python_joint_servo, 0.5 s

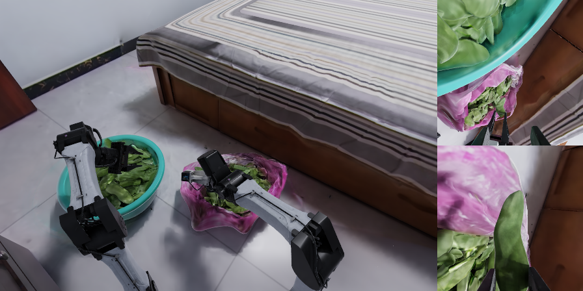R joints 42 100 82 -30 19 -58, 391 49 200, 70 20 -69, 71 -4 70, 30. L joints 29 111 116 -87 47 -51, 393 307 268, 45 -58 -68, 82 -5 58, 38. Camera -88 12 890, 67 2 -75, 2 -100 0
right.servo_j([0.728, 1.739, 1.440, -0.517, 0.327, -1.014])
right.gripper.move(0.030)
left.servo_j([0.503, 1.934, 2.032, -1.516, 0.816, -0.886])
left.gripper.move(0.038)

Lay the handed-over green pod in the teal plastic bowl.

right.servo_j([0.773, 1.666, 1.268, -0.074, 0.293, -1.299])
right.gripper.move(0.028)
left.servo_j([0.350, 1.887, 1.955, -1.486, 0.866, -0.822])
left.gripper.move(0.037)
